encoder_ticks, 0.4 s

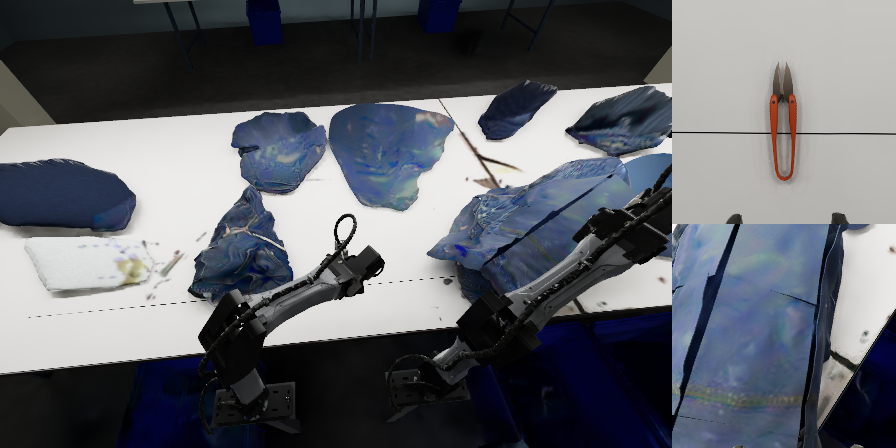R joints -67 92 112 -65 -10 -9, 189 -592 353, 44 -58 -68, -80 -60 0, 46. L joints -55 97 74 -50 -24 -52, 268 -28 114, 48 3 -87, 2 -100 -2, 40. Camera -123 9 882, 62 -4 -78, -9 -100 -2
1289,3090,3322,1314,1937,1942,46,1424,3152,2885,1477,1770,1454,40

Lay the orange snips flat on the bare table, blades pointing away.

1289,3090,3322,1314,1937,1942,47,1419,3124,2905,1425,1767,1437,39
